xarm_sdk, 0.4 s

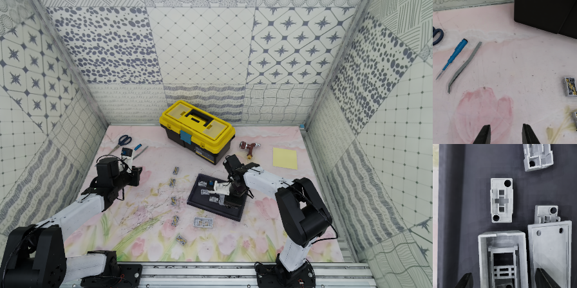R 274 -116 41, 3 25 -97, 98 -18 -1, 54. L 373 278 125, 80 -14 -59, -17 -99 0, 28. Camera -109 -63 886, 63 0 -77, 0 -100 0
right.set_servo_cartesian([274.2, -116.2, 40.7, -179.2, -14.4, 79.2])
right.set_gripper_position(526)
left.set_servo_cartesian([373.1, 277.9, 125.2, 179.6, -54.2, -9.5])
left.set_gripper_position(277)

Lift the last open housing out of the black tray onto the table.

right.set_servo_cartesian([273.8, -116.9, 40.6, -179.3, -14.4, 79.2])
right.set_gripper_position(278)
left.set_servo_cartesian([373.3, 278.1, 125.3, 179.6, -54.2, -9.5])
left.set_gripper_position(280)
